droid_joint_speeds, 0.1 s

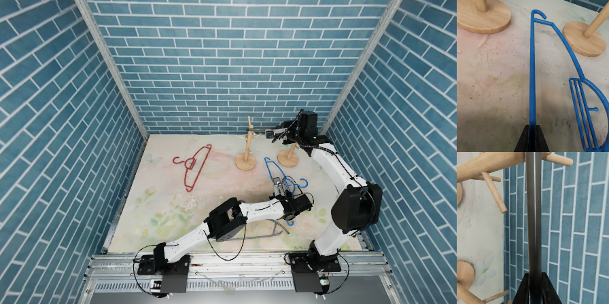R joints 8 98 90 -20 -13 -88, 508 -193 297, 81 34 -47, 49 5 87, 11. L joints -72 148 124 -39 -50 -74, 301 -200 58, 82 -3 -58, 13 -96 25, 7. Camera -124 65 892, 63 -2 -77, -2 -100 2

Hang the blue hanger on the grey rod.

[0.00, 0.00, 0.00, 0.00, 0.00, 0.00, 0.58, -0.01, -0.01, -0.01, 0.00, 0.00, -0.02, 1.00]
